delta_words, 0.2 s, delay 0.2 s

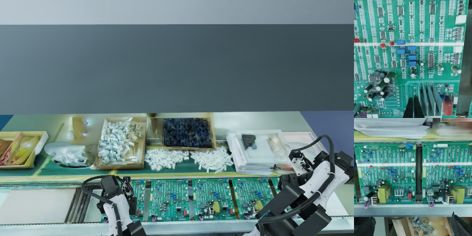R 455 704 306, -1 97 25, 100 1 2, 90. L -207 841 272, -2 97 25, 100 1 4, 0. Camera 947, 0 72 69, 100 -1 0

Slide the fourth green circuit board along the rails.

R tipaway 0 open 1 L right 5 up 1 tipright 1
